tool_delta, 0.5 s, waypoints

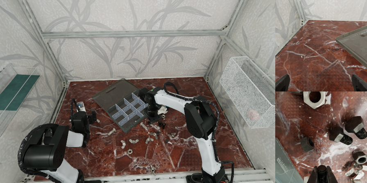R 83 777 452, 1 100 -2, 49 -2 -87, 13. L -330 735 489, -32 35 88, 95 7 31, 93. Camera 816, 0 74 67, 100 0 0

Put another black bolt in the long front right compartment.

R507488450507500456487 L500500500
